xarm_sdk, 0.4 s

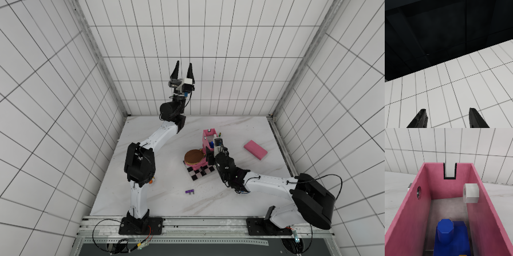R 332 -47 189, 94 22 -26, 23 -97 -3, 63. L 465 92 573, 47 -18 86, 15 -95 -28, 45. Camera -119 57 882, 64 1 -76, 0 -100 0
right.set_servo_cartesian([331.8, -46.6, 189.1, -174.4, -75.0, 7.7])
right.set_gripper_position(573)
left.set_servo_cartesian([465.0, 91.6, 572.6, -17.8, -25.0, -163.6])
left.set_gripper_position(412)

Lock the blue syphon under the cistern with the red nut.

right.set_servo_cartesian([331.2, -51.2, 189.1, -177.6, -75.2, 21.2])
right.set_gripper_position(195)
left.set_servo_cartesian([465.2, 91.5, 572.4, -17.8, -25.0, -163.6])
left.set_gripper_position(405)
